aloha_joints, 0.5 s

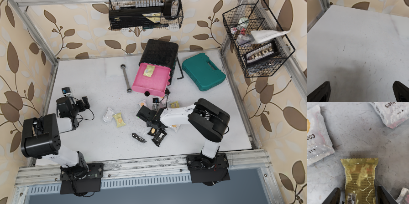R joints 56 99 49 -23 26 54, 244 -73 23, 51 -3 -86, -4 -100 0, 50. L joints 10 89 23 34 5 -4, 373 357 70, 85 6 -52, 14 -98 11, 90. Camera -193 -37 969, 50 -3 -87, -8 -100 -1
[0.180, 1.550, 0.401, 0.602, 0.080, -0.077, 1.00, 0.976, 1.727, 0.851, -0.403, 0.454, 0.945, 0.56]

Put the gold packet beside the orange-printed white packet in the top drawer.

[0.180, 1.550, 0.401, 0.602, 0.080, -0.077, 1.00, 0.968, 1.751, 0.855, -0.404, 0.444, 0.946, 0.46]
